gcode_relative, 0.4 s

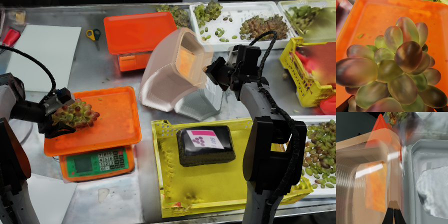R 610 -187 209, 71 47 -52, -15 -62 -77, 2. L 456 262 138, 21 -67 -71, -94 -33 2, 84. Camera 7 -1 878, 54 -6 -84, -4 -100 5

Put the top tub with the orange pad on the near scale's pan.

T1 G91 G1 X-9.6 Y-24.3 Z45.8 A-0.3 B0.0 C0.4 S0.0
T2 G91 G1 X-3.6 Y1.3 Z48.0 A0.3 B0.2 C7.2 S80.3
